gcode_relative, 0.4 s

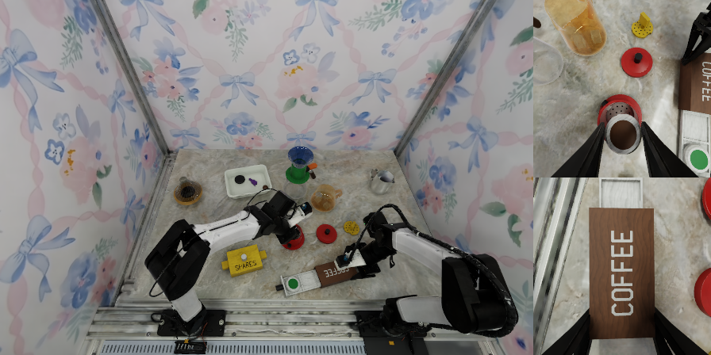R 164 -211 23, -11 42 -90, 97 26 0, 66. L 276 -15 92, 26 -53 -81, -90 -44 -1, 47. Camera -120 83 879, 63 0 -78, 0 -100 1

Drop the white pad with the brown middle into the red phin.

T1 G91 G1 X0.0 Y0.0 Z0.0 A0.0 B0.0 C0.0 S24.8
T2 G91 G1 X-0.2 Y-0.2 Z0.2 A-0.2 B0.1 C0.0 S42.5
